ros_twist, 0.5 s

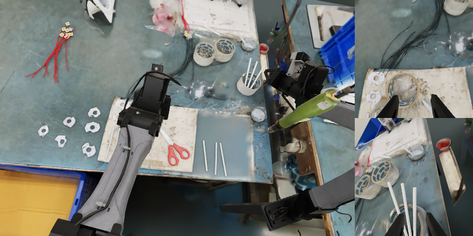R 487 -400 103, 84 -3 -55, -31 -84 -44, 31. L 442 78 154, 59 -25 -77, -38 -92 0, 45. Camera 141 162 755, 34 -21 -92, -27 -96 12

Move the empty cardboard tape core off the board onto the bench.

right_twist: {linear: {x: 0.000, y: 0.000, z: 0.000}, angular: {x: 0.00, y: 0.00, z: 0.00}}
right_gripper: {position: 0.030}
left_twist: {linear: {x: -0.001, y: -0.001, z: -0.060}, angular: {x: 0.06, y: 0.11, z: 0.00}}
left_gripper: {position: 0.044}
